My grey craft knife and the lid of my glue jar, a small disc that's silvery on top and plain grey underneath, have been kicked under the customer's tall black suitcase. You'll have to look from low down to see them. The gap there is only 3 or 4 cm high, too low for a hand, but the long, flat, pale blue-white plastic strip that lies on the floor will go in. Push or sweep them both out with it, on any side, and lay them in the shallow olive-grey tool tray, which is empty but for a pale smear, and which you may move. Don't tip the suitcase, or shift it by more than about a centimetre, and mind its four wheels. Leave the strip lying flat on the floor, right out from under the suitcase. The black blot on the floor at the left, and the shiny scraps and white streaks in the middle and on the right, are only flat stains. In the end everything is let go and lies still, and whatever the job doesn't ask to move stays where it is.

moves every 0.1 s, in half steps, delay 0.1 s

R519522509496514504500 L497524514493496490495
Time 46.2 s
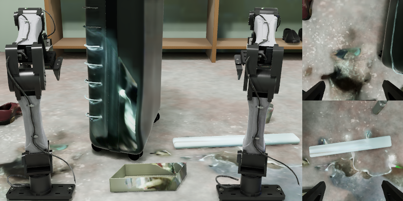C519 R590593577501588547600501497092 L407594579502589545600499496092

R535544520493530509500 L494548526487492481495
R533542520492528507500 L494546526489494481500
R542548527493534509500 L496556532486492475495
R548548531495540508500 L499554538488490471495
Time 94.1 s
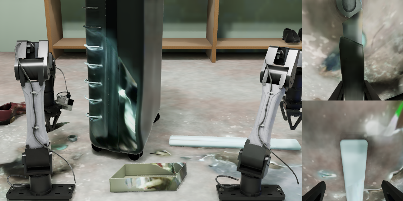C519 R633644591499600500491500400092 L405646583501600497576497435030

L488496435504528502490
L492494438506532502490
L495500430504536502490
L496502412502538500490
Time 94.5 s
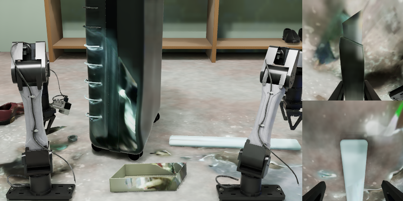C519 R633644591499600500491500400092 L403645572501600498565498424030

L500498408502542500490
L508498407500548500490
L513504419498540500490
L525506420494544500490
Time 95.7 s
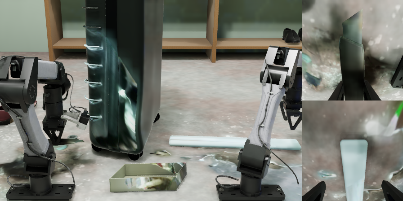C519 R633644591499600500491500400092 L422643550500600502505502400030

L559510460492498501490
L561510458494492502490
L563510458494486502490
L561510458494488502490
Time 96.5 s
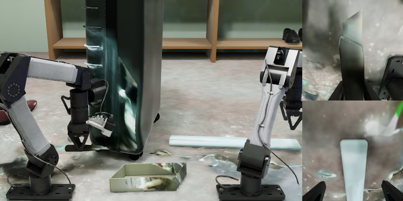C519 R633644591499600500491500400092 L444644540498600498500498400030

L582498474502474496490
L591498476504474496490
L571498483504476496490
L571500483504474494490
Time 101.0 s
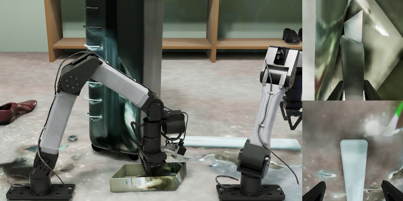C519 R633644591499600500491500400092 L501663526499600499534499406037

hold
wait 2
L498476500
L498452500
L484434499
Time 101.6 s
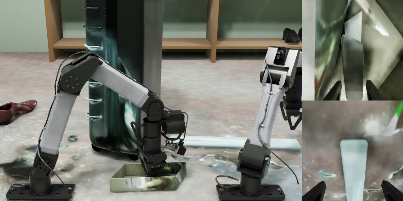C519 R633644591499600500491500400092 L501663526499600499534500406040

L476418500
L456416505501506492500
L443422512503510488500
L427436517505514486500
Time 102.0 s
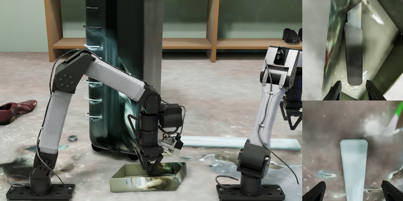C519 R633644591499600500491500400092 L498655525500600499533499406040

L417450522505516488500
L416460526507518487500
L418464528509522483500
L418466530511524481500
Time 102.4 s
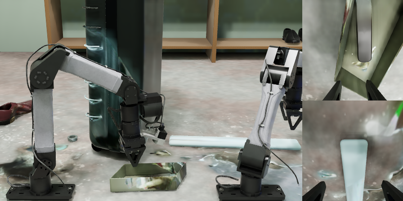C519 R633644591499600500491500400092 L485649527505600501528499404040

L444472526511520483500
L448476526513522485500
L442484528513522487500
L424488533515522487500
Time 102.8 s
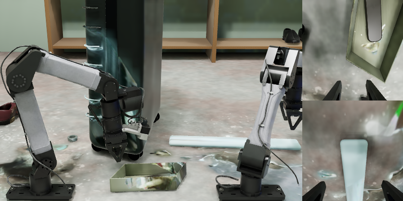C519 R633644591499600500491500400092 L472647530510599503520501402040

L446484528515518487500
L448484528515518489500
L440486528516518495500
L420490533516516497500
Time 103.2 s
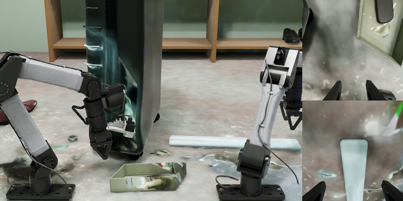C519 R633644591499600500491500400092 L462646534515599508515505401040

L439488524514514499500
L435490520510514505500
L425494519509512509500
L407496522507508512500
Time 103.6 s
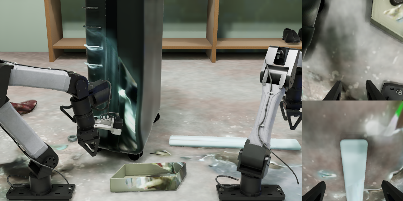C519 R633644591499600500491500400092 L452645539516598513513511401040

L403494519503504514500
L405494516497504518500
L423496511495504516500
L422494505489498515500
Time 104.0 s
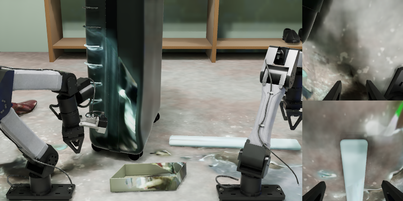C519 R633644591499600500491500400092 L438645543509599514518512402040

L418492503487492513500
L432488503489490511500
L432482499490486507500
L427480495490478505500
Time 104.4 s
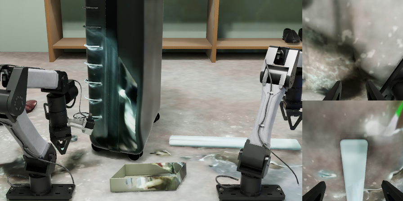C519 R633644591499600500491500400092 L426647544502600506527505404040

L440480496492480503500
L442482498494478502500
L440480502496474500500
L433480523500462500500
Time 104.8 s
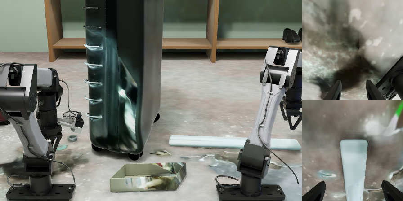C519 R633644591499600500491500400092 L416647544500600501542501409040

L439480542502458500500
L456482567504460500508
L464482589508458501508
L475480580512466503505
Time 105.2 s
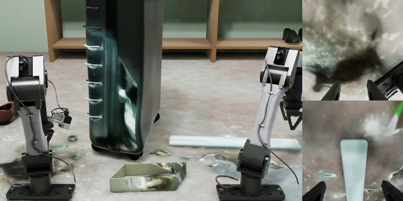C519 R633644591499600500491500400092 L407647549501600496561496421045

L484480585514462503505
L490480591512460503505
L492482593512460501500
L503488598512460501505
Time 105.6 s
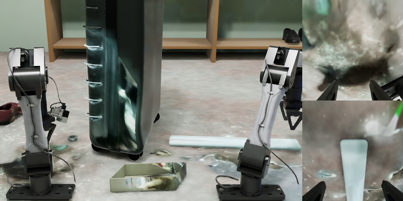C519 R633644591499600500491500400092 L405647560501600497574497433052

L511490598512460501505
L519494603512460501500
L523496605512458501505
L525496605512456501505
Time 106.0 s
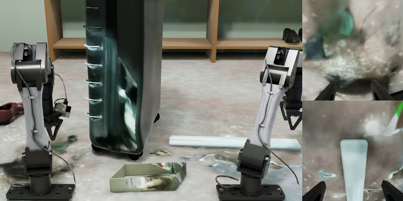C519 R633644591499600500491500400092 L407648573501600497585498447057

L527494604512456499500
L517490577512466499500
L519492575512466499500
L523492577510466499500
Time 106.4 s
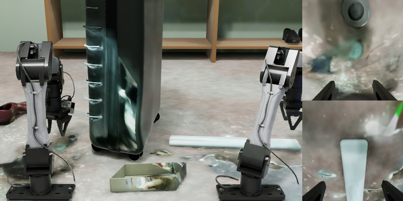C519 R633644591499600500491500400092 L411650586500600499593499462061

L530494588510466499500
L525494572508470499500
L520492561508472499500
L516490553508474499500
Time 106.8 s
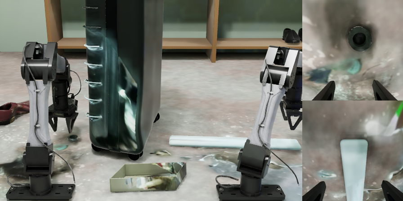C519 R633644591499600500491500400092 L415652596500600500597500475061

L513490549506478500500
L513492543506480500500
L510492535504484500500
L508490530504486500500
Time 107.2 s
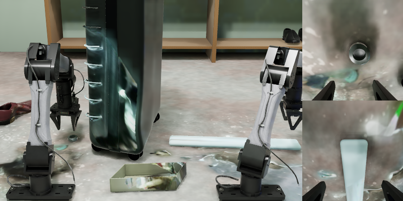C519 R633644591499600500491500400092 L418653602500600502599500485061

L508490528504488500500
L508490526502488500500
L508490526502490500500
L507490522502492500500
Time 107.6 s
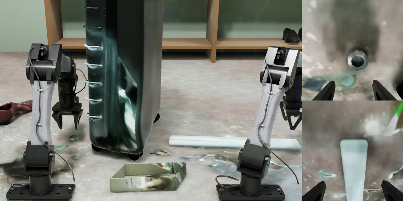C519 R633644591499600500491500400092 L419653606501600503600500491061

L503490512500494500500
L501488508
L500488506
L500488506
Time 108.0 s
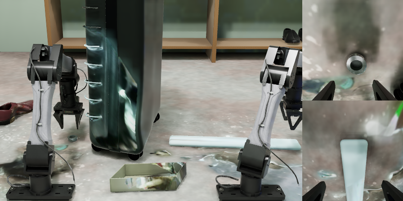C519 R633644591499600500491500400092 L420653607501600504600500493061

L500488504
L500492504
L500496500
hold
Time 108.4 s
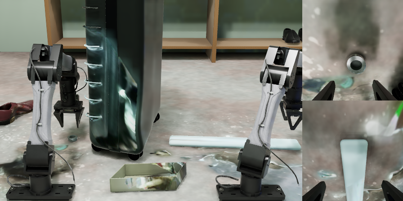C519 R633644591499600500491500400092 L420652608501600504600500494061

hold
hold
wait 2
L504520504498500500500
L510536503494500500500
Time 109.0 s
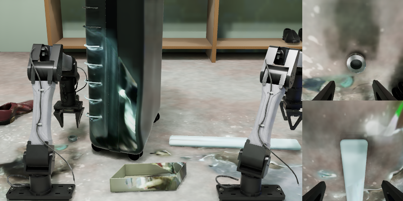C519 R633644591499600500491500400092 L420652607501600503600500494061

L510542503494500500500
L509540507
L505532512502500500500
L503530512
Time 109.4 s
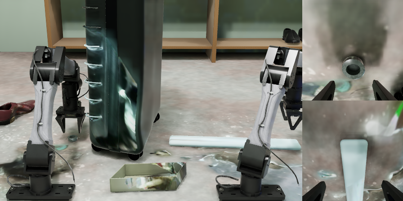C519 R633644591499600500491500400092 L421658607500600498600499494061

L503530508502500500500
L502530506
L502530502
L500532500
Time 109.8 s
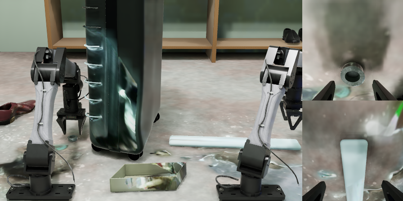C519 R633644591499600500491500400092 L422660608500600498600499494061

L500534498
L500532498
L500526498
L500520498
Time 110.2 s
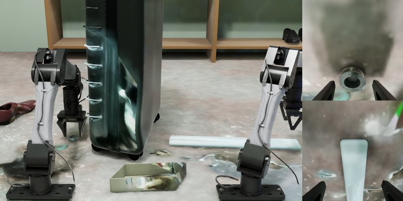C519 R633644591499600500491500400092 L422663608500600498600499494061

L500516496500500498493
L500516496500500498493
L500516494500500500486
L500514496500500500486
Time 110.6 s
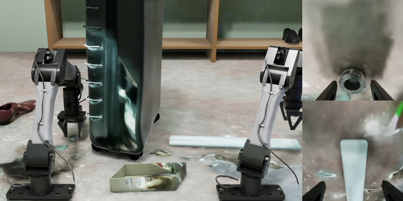C519 R633644591499600500491500400092 L422664608500600499600499494052

L500508498500500500486
L500504500500500500486
L500504498500500500493
L500504498500500500493
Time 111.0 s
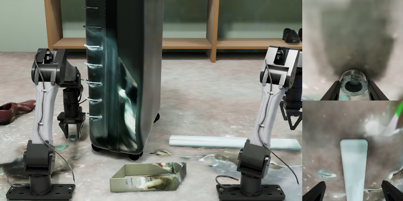C519 R633644591499600500491500400092 L422664608500600498600500494045

L500506498500500500493
L500504498
L500504498
L500504498
L500504498
L500504498
L500504498
L500504498
L500504498
L500504498
L500504498
L500504498
L500504498
L496484496
L493462492
L482438471502512500490
L471416452506524500490
L461404430508536499490
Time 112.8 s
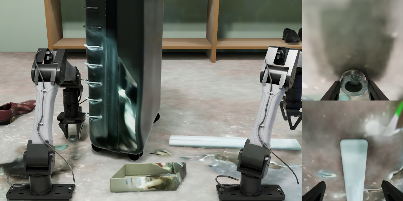C519 R633644591499600500491500400092 L421664606500600498600499491045

L453400425512542501490
L458416439512538501490
L461438432510540501490
L461450428508542503490
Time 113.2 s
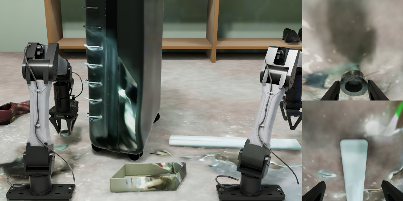C519 R633644591499600500491500400092 L416654597500600502598500478045

L463456432508540503490
L462450440514542503490
L462450438516544505490
L466456442516540505490
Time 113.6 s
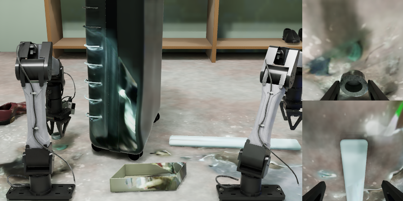C519 R633644591499600500491500400092 L411651583500600502591501459045

L468460440516544507490
L470468436516546507490
L472472444515542507490
L478472439515544509490
